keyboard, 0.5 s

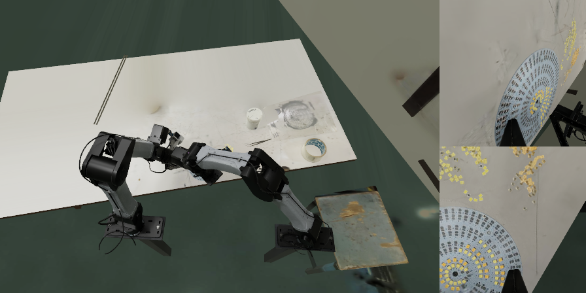R -7 978 408, 29 93 23, 64 -1 -77, 2. L -108 987 459, 71 70 7, 70 -72 1, 0. Camera 1000, 1 88 48, 100 -2 0

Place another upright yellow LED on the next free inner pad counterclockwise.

R> f1 w1 x2
